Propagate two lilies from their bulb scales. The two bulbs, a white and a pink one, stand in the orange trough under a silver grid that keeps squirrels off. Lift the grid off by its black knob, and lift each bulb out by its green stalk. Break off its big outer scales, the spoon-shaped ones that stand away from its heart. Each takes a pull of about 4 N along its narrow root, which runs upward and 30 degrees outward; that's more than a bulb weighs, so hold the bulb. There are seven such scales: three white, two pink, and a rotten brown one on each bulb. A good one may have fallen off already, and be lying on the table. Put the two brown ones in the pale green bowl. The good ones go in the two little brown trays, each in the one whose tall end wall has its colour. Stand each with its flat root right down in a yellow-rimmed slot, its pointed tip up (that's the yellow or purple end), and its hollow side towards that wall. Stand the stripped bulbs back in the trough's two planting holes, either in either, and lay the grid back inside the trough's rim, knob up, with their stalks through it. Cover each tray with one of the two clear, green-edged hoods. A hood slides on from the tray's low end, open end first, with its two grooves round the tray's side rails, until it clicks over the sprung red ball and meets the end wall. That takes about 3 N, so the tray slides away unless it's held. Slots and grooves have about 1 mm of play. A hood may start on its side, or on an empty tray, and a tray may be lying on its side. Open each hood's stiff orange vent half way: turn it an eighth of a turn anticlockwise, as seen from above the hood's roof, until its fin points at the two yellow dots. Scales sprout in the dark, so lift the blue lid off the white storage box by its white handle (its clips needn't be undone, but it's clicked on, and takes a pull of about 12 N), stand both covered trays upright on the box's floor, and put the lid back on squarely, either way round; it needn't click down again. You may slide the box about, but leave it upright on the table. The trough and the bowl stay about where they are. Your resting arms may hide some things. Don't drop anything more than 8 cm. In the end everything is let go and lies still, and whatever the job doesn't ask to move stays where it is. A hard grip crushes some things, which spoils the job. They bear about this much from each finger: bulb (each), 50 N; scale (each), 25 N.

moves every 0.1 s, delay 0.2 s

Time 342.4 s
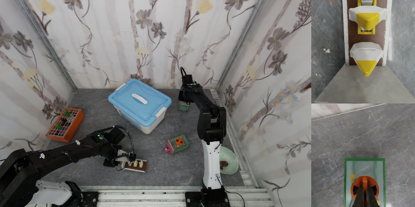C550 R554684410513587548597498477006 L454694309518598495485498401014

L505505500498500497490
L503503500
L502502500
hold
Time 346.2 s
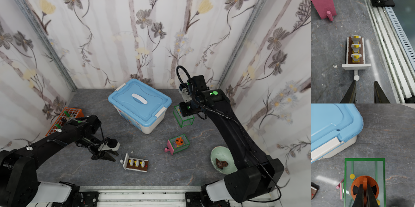C550 R537642354486587547594497535006 L454675307570565471476484404028

R484512456494478499494 L504511508506497479500
R484514455495477500494 L503513507508496479500
R486515458494479499494 L502512506507496482500
R486516455494478500494 L502509505507496484500
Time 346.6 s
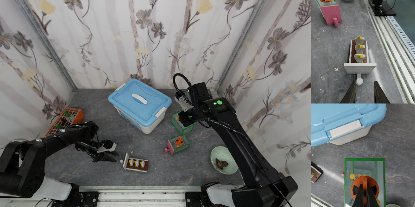C550 R534642342478587543585496552006 L454681308582552476479488403028

R486516454495477500494 L502505505508497486500
R488517457494479500494 L502503503507497488500
R489517455495478500494 L502499502506498491500
R490518454495477501494 L503496502504499494500
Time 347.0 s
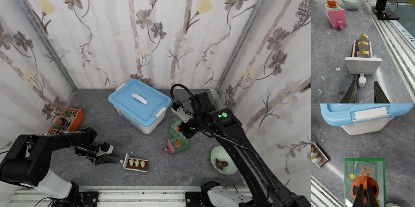C550 R531643330470587539574496567006 L453687309589542481482494402028

R491519458494479500494 L503494502503499495500
R491519456494478501494 L502494500501500496500
R491520455495477501494 L502494499500500497500
R492521457494479501494 L502494498500500497500
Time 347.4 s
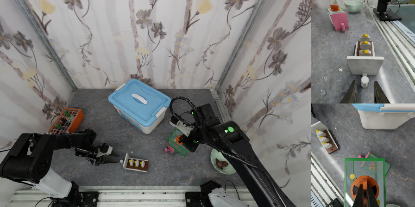C550 R530646317462586533559495581006 L454688310591539484483499401028

R491524457495477501494 L501495498
R488528459495476502494 L501496498
R489528466494479501494 L501497498
R483531479495482501494 L500498498
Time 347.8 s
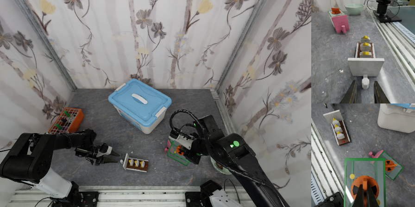C550 R529650307456585528544494589006 L454687310591538484483500401028

R477535490496484502494
R472543493496483502494
R472541498497487502494
R472534502498490503494
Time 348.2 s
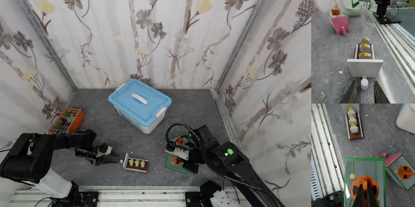C550 R526659300452586519529495596006 L454686310592537484483499401028

R475527505499493503494
R479523504498495503494
R483519502497497502494
R486518500496498501494
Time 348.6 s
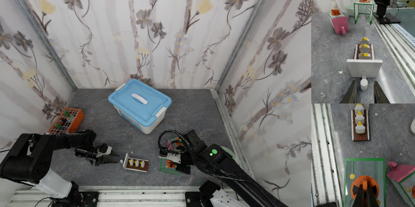C550 R519669301450585514519495598006 L454686309592537484483500401028

R489518497495498501494
R491518496495498500494
R492518495494498500494
R492518494494498499494
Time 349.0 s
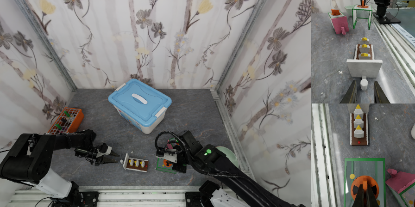C550 R516672302448584515517493598006 L454686309592537484483500401028

R492518494494498499494
R493517493494498499494
R495514493494499499494
R497512493494499499494
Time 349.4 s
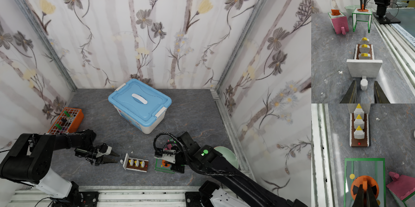C550 R514675303447583515516493598006 L454686309592537484483500401028

R498511493494499498494
R499512493494499498494
R499512492494499498494
R499510493494499498494
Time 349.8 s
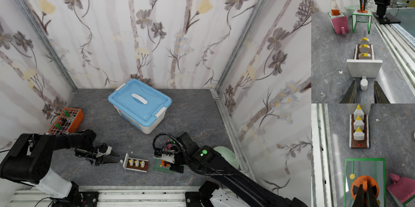C550 R513675303446583515516493598006 L454686309592537484483500401028

R499506494496500499494
R499502496
R499500497
hold
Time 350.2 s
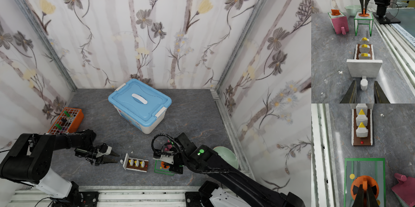C550 R513678301448585511516497599006 L454686309592537484483500401028

hold
hold
L504508500
L507515500
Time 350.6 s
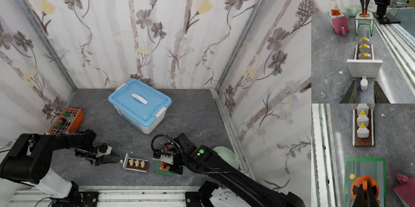C550 R513678301448585510516498599006 L454686309592537484483500401028

L508516500
L508516503
L508515504
L507514504500499500500
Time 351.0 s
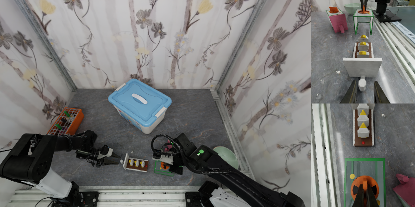C550 R513678301448585510516498599006 L455690308591538485483501401028

L507513503
L507511503
L506509504
L506509503
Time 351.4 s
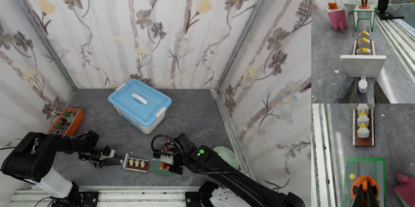C550 R513678301448585510516498599006 L457693309591538485484501401028

L506510502
L505509501
L504506501
L503504502
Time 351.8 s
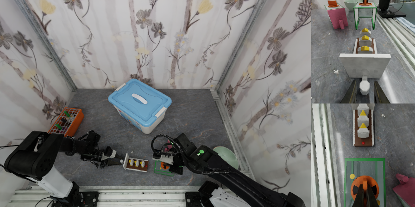C550 R513678301448585510516498599006 L458695309591538486484502401028

L503503501
L503503500
L503503500
L502503499498500499491
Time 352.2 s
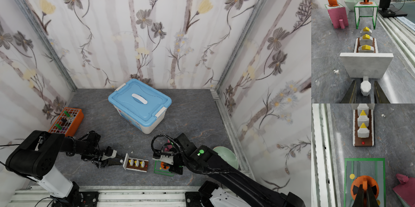C550 R513678301448585510516498599006 L458695309591538486485502401028

L501501500499500499490
L501500500499500499494
hold
hold
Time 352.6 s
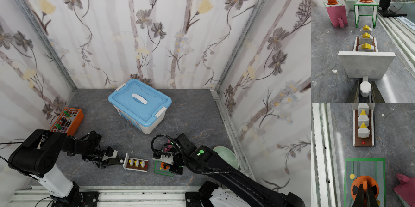C550 R513678301448585510516498599006 L458696309591538486484500401019

hold
L500498501500500500482
L500499501500500500482
L500499501500500500487
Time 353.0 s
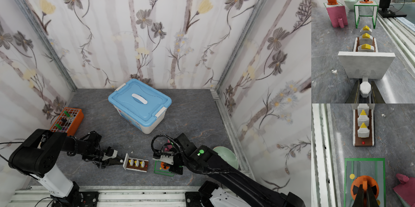C550 R513678301448585510516498599006 L459696309592538485484500401016

L500499500500500500487
L500499501500500500487
hold
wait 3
R494504501500500501494
